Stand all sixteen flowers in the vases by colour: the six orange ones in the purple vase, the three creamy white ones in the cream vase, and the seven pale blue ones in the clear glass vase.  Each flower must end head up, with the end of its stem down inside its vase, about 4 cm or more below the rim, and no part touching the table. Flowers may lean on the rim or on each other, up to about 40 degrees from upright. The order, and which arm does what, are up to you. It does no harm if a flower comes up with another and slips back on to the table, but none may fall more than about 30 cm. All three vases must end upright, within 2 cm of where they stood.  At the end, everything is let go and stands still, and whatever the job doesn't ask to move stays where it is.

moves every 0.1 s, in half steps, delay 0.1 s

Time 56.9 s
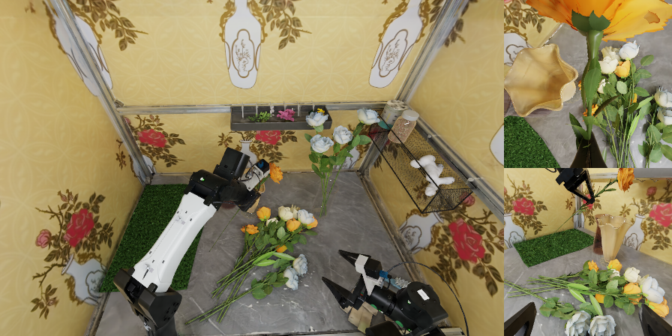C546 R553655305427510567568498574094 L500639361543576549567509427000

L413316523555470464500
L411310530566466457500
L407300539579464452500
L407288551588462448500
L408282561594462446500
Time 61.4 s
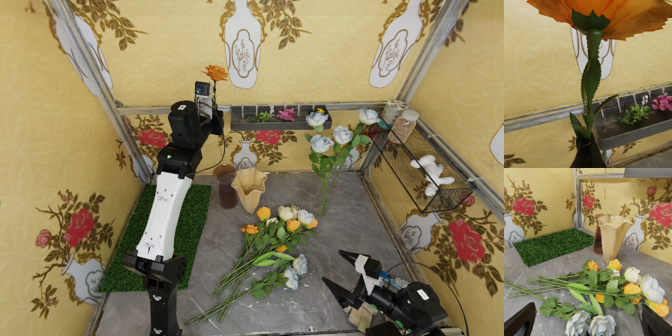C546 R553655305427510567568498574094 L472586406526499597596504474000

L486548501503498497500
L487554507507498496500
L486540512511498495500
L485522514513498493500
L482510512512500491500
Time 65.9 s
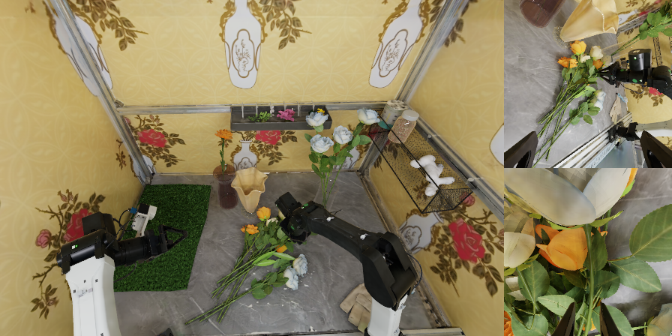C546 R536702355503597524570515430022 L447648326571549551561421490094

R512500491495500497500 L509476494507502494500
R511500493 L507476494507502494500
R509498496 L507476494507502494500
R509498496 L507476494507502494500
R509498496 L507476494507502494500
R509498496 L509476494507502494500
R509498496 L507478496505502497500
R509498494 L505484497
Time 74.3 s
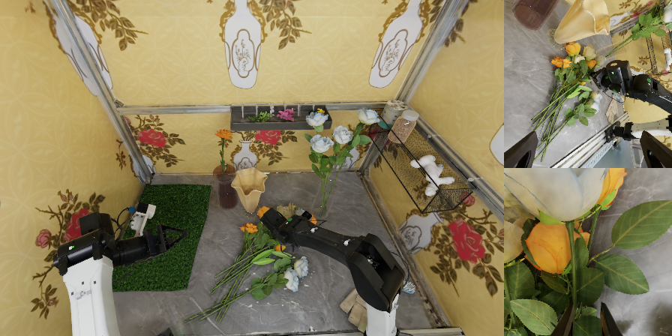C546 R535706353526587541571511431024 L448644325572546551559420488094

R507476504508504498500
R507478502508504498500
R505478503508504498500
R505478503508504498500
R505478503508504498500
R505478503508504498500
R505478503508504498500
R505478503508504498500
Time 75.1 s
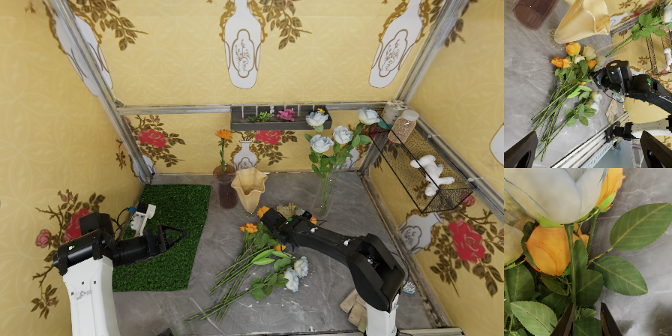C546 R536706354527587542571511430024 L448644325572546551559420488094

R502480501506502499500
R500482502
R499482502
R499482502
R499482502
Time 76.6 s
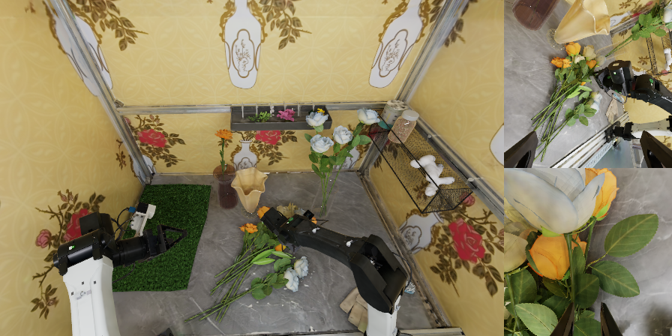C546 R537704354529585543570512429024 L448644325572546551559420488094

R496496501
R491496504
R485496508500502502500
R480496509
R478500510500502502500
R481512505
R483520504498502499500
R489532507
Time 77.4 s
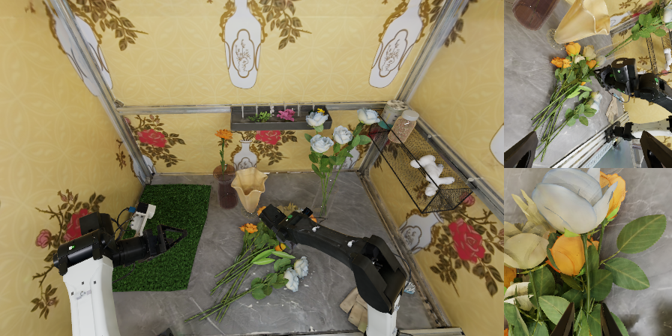C546 R534700356527585545568516429024 L448644325572546551559420488094

R496538509
R499542513
R500544516
R502548516
R506552517
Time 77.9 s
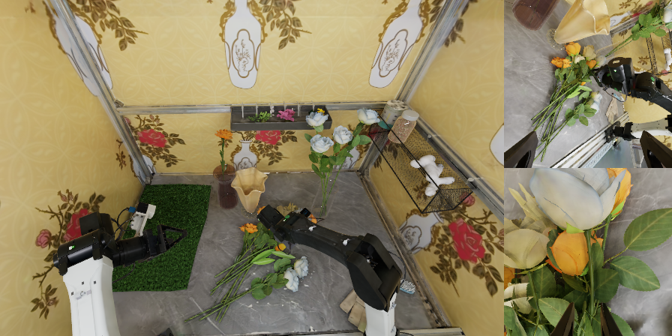C546 R533702357527585545568516429024 L448644325572546551559420488094

R507548513495500495500
R506542507495498495500
R503534503495498495476
R503530503495498497476
R502530501495498497492
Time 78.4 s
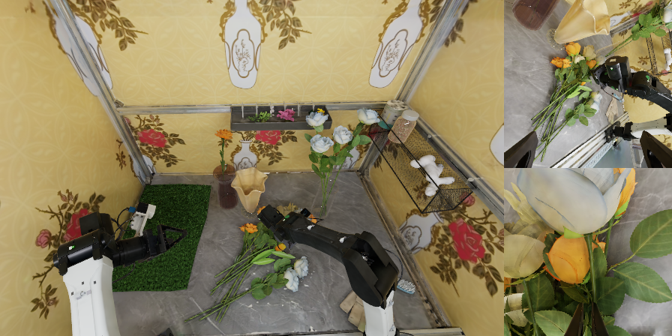C546 R534705358527585545567517428004 L448644325572546551559420488094

R502530501495498495500
R504530501495498495500
R504530501495498495500
R504530501495498495500
R504530501495498495500
R504530501495498495500
R504526501495498497500
R502518500
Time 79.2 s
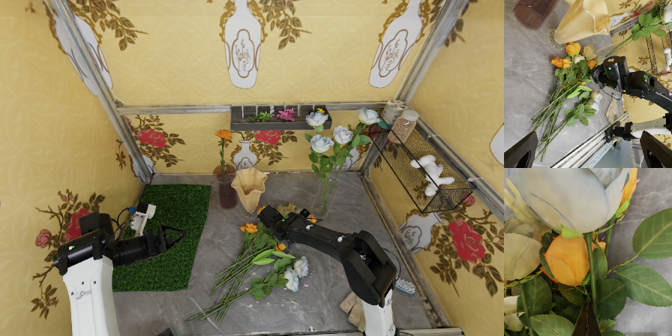C546 R534707359528585544567515428000 L448644325572546551559420488094

R501510498
R500506498
R500506498
R500506498
R500506498
R500506498
R500506498
R501504498
R501504498
hold
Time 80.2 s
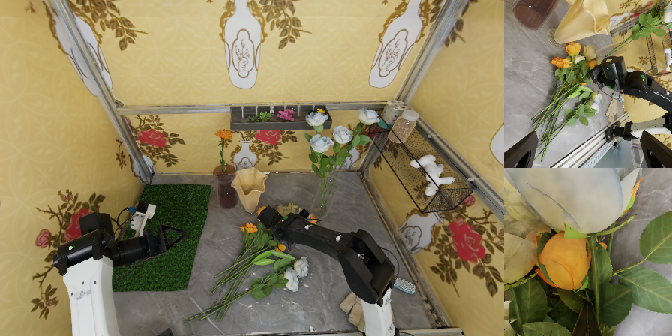C546 R534708359528585544568515428000 L448644325572546551559420488094

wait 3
R496492493
R493482487
R494478483498500500514
R492474477498500500510
R494472475500500500523
R493472473500500502516
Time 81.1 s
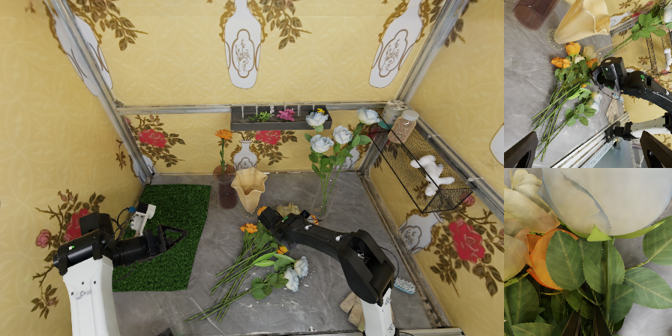C546 R535709357530586542568511428014 L448644325572546551559420488094

R495472481503502503509
R499470486
R498470490505502505500
R496470493505502505500
R496470493505502505500
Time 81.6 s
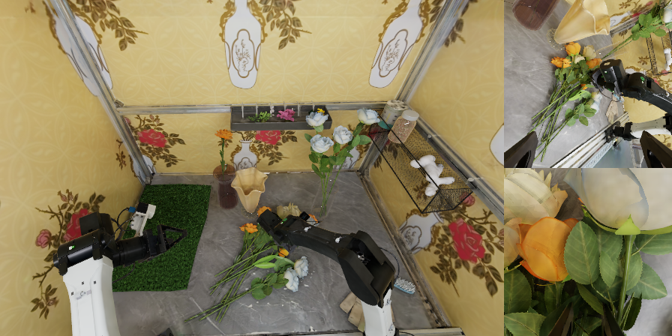C546 R535709355531586541569510428026 L448644325572546551559420488094

R495470495505502505500
R495470495505502505500
R495470495505502505500
R495470495505502505500
R495470495505502505500
R495474495505502505500
R496482499
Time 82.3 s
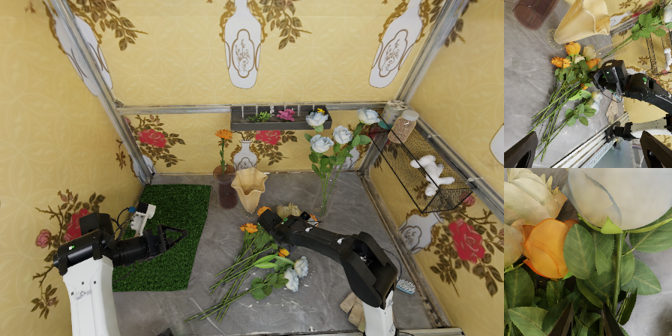C546 R535707354530586542568512428026 L448644325572546551559420488094

R498492500
hold
hold
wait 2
R495486481492508502500
R491472461484516504500
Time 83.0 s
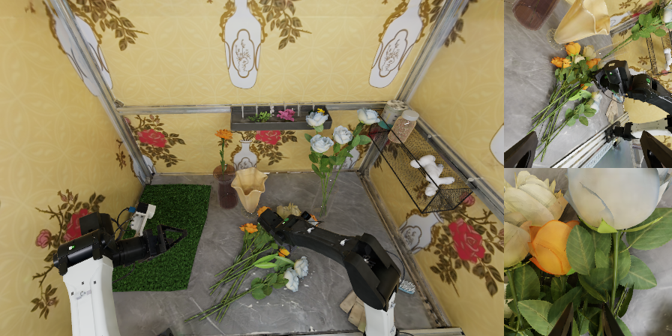C546 R534705354530586542568512427026 L448644325572546552559420488094

R490476451477522508506
R495490446473524509506
R511524458474520504500
R517546477482512500500
R512542489488506501500
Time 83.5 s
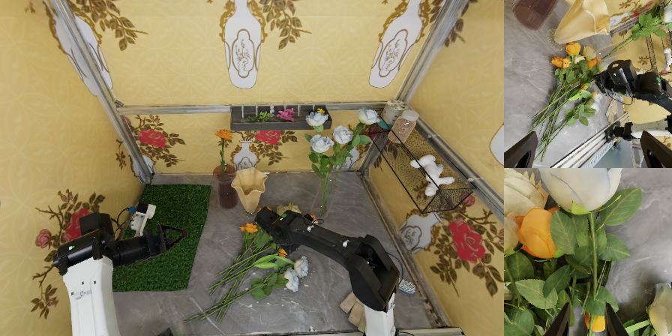C546 R533701348530590532559509420032 L448644325572546551559420488094

R509540494489504498500
R506530499492504500500
R502526500494502499500
R502526501494502499500
R502526500494502499500
R502526501494502499500
R502526500494502499500
R502526500494502499500
R502526501494502499500
R502526501494502499500
R502526501494502499500
R502526501494502499500
R502526501494502499500
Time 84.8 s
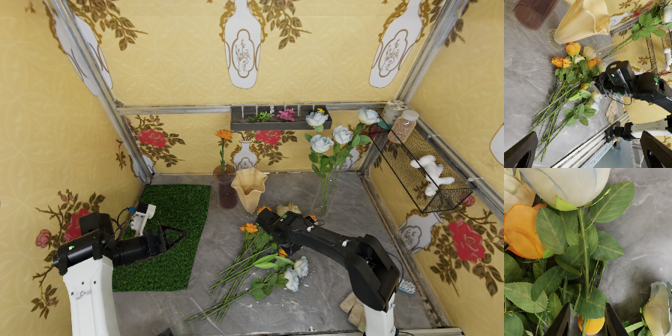C546 R534703347530591529558507419032 L448644325572546552559420488094

R502522500
R500514498
R500506498
R500504498
R500504498
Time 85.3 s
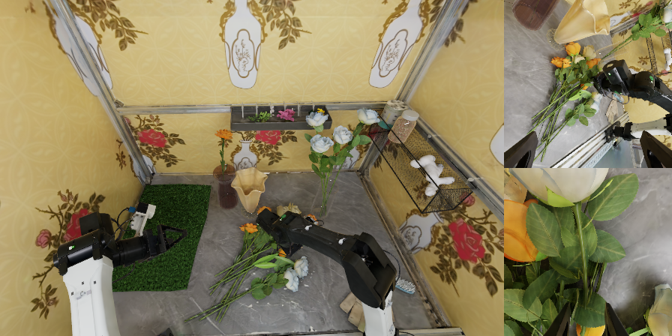C546 R534706347530592527557505418032 L448644325572546552559420488094

R501504498
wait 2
R501504498
hold
R503514503
R504524507
R507530511
R509528512
R507526513
R505524513
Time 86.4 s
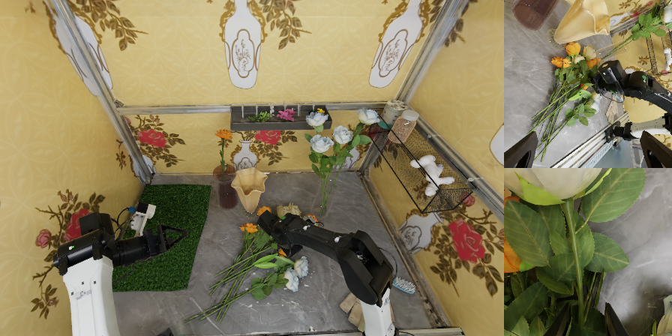C546 R536711348531592525556504417032 L448644325572546552559420488094

R500516510
R498508509
R498500507502496500468
R499498504500496500468
R500498502500496498488
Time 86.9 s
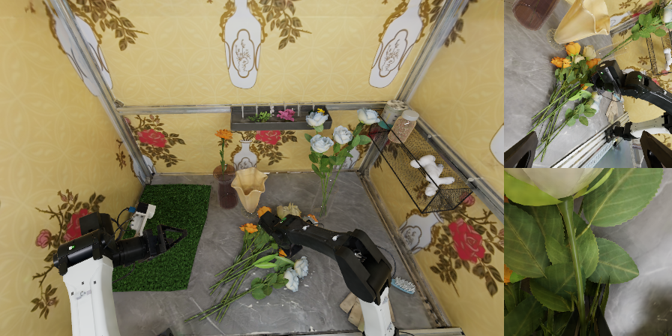C546 R536713349531592526556505417006 L448644325572546552559420488094

hold
hold
hold
hold
hold
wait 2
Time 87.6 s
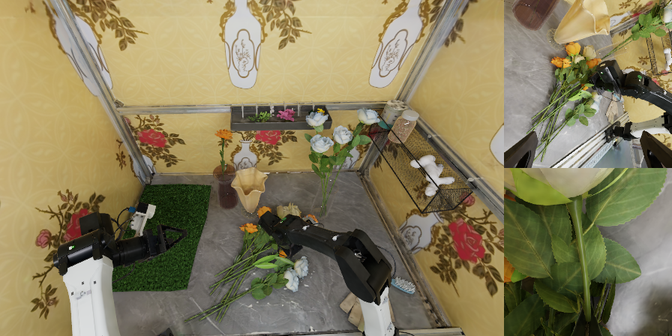C546 R536713349530592526556505418000 L448644325572546552559420488094

R505470505504498493500
R510440508507498488500
R517404510514500480500
R520376514519502477500
R528358512526498473500
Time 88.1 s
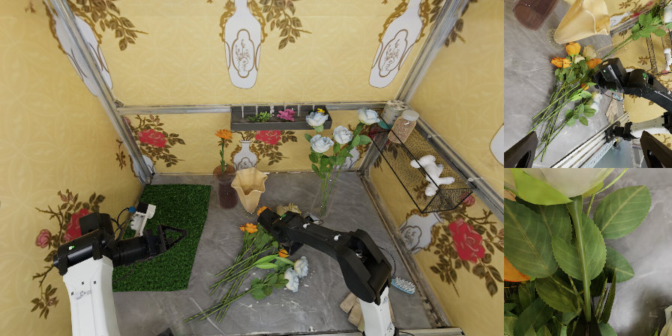C546 R537707350535589528558502419000 L448644325572546552559420488094

R532346507531496474500
R544324502539488472500
R548306505545480475500
R551290508549472474500
R552286510553470473500
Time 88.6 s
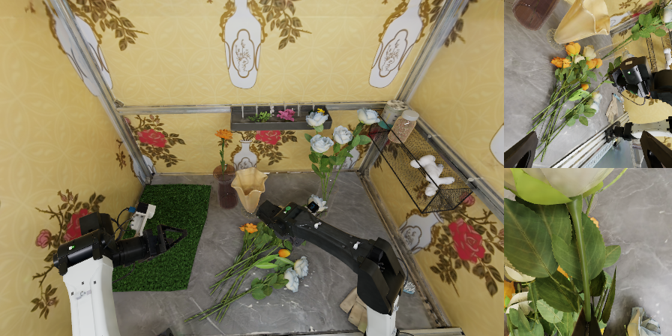C546 R542679352544575548567508426000 L448644325572546552559420488094

R550288513555468470500
R548292511554468468500
R545290514555468470500
R545290516557468472500
R546288522557468474500
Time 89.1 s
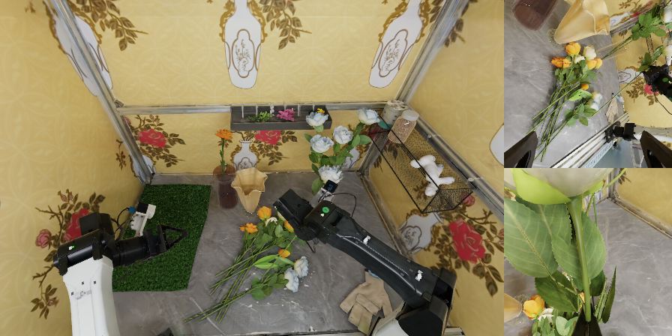C546 R550647352542553574583511445000 L448644325572546552559420488094

R551290525557468474500
R555292532563468472500
R552294535569464471500
R549292540575458471500
R543282543580452473500
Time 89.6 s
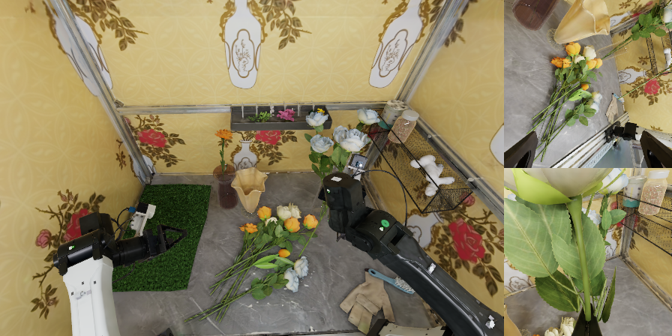C546 R563616357532521592594507465000 L448644325572546552559420488094

R539274542586446471500
R533272535588442471500
R515292552580440473500
R495310571572440472500
R465366585551448480500
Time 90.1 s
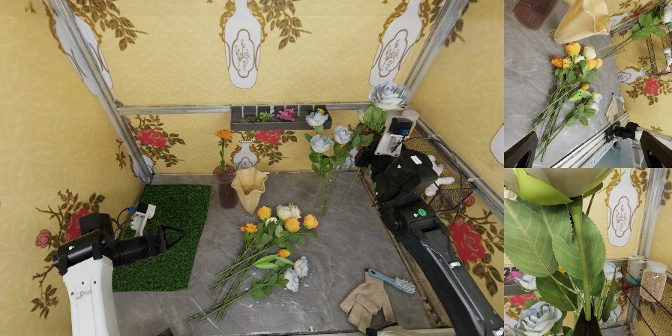C546 R581585375511480597599497488000 L448644325572546552559420488094

R448422584531458484500
R449448560520468491500
R459448537519478495500
R474440502520484499500
R483436481521488501500
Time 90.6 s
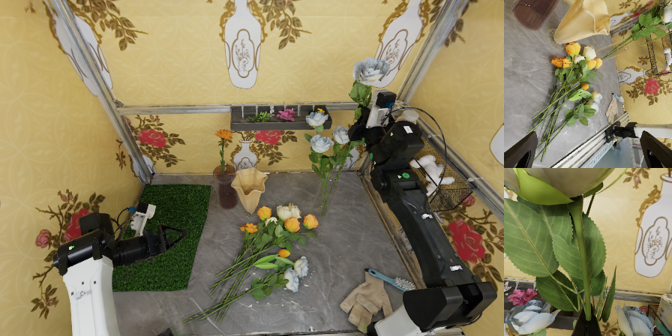C546 R576584394495477597599489502000 L448644325572546552559420488094

R487438470519490504500
R489442472519492504500
R491446473517492504500
R491448473517492504500
R491448473517492504500
R491448473517492504500
R491448473517492504500
R491448473517492504500
R491448473517492504500
R493448473517492504500
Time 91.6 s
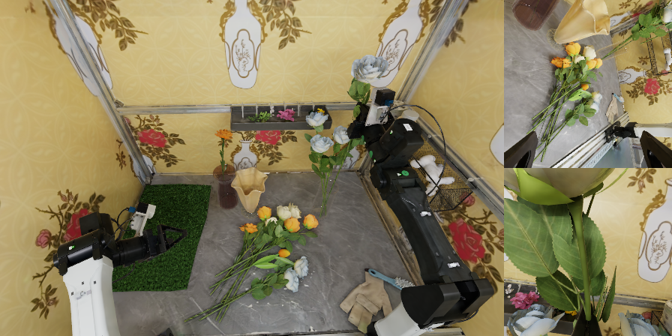C546 R575583394493475597599488505000 L448644325572546552559420488094

R494450475517494504500
R496456476515496504500
R499464480512498505500
R499466480512498505500
R499466480511498503500
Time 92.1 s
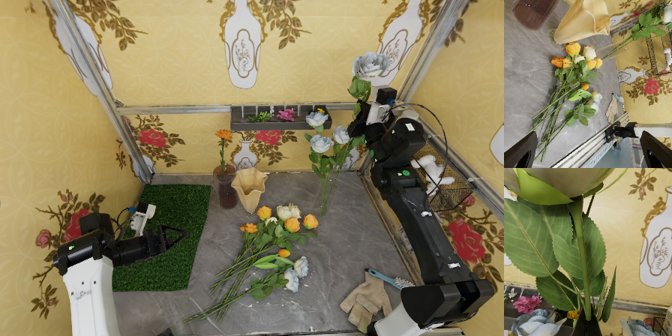C546 R574581393491473596599488506000 L448644325572546552559420488094

R499468480511498503500
R500468482509498504500
R500468482509498504500
R499468480509498504500
R498472482509498504500
R498474484509498504500
R498474484509498504500
R498474484509498504500
R498502484509498504500
R497526486509498504500
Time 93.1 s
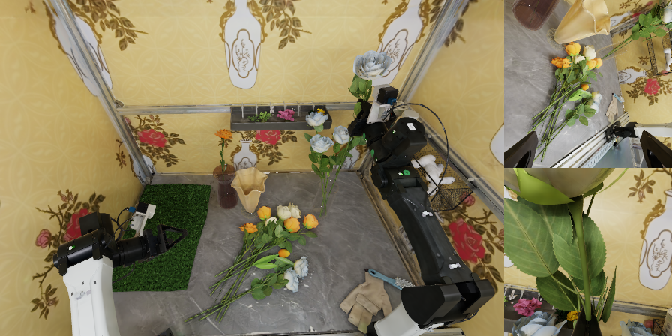C546 R574579393491471595599488506000 L448644325572546552559420488094

R497568488507498504500
R498584490507498504500
R505578486510498508500
R512560483514500509500
R517544477517500512500
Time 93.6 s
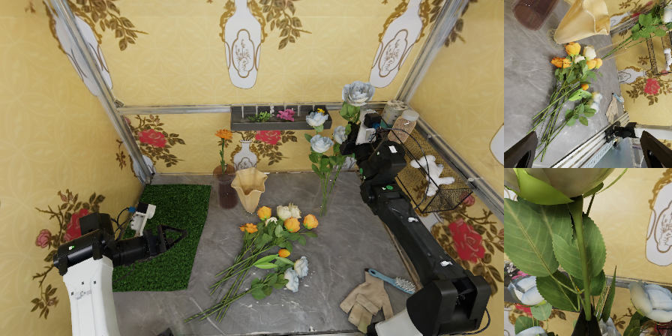C546 R574602395491476597599489506000 L448644325572546552559420488094

R521538474520500514500
R523546476518500514500 L525514510500512508500
R522556478516500515500 L552526518502522516500
R520570481514500515500 L590548534502540533500
R517578484514500515500 L610566546501548545500
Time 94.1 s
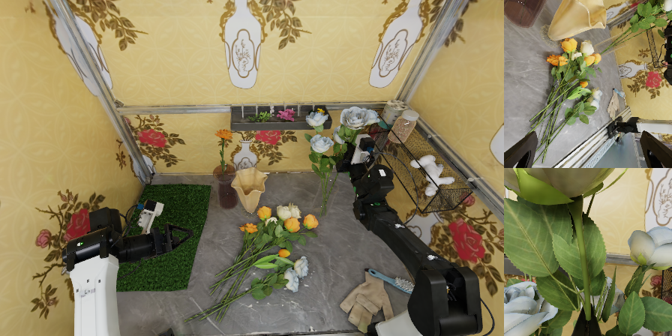C546 R578620394494475597600493505000 L454646326575548545561423481094

R516582490514500515500 L619576560503552555500
R516588496510500514500 L614584573504550559500
R516572496510500514500 L610582580511548561500
R515552494509502512500 L610580580515548560500
R510522491511502510524 L609586575516550558474
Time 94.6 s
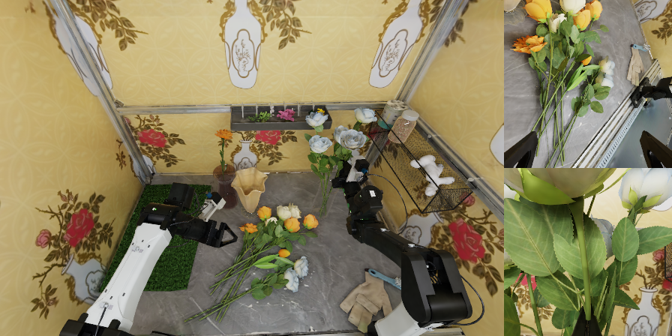C546 R579639393495474596600500505000 L484661333570571510566442453094

R508502492510500506524 L608592571516552558474
R512492466507502504516 L604598563516554556465
R515492441 L600600556514556556477
R514488406 L585598543509552553472
R516464379505500505500 L570594533506550552483
